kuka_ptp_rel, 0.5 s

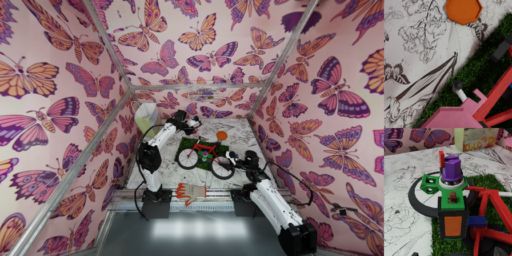R joints 11 36 18 -9 -54 -23, 183 -134 185, 37 89 -27, 92 -38 2, 58. L joints -23 110 100 -45 26 33, 420 46 213, 31 -62 -72, -90 -44 -1, 39. Camera -116 49 883, 64 1 -77, 0 -100 -2

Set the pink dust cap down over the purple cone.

R: GRIP(58.8)
L: PTP_REL {A1 -4.89, A2 -4.22, A3 -0.93, A4 -3.69, A5 1.20, A6 1.60}
L: GRIP(0.0)
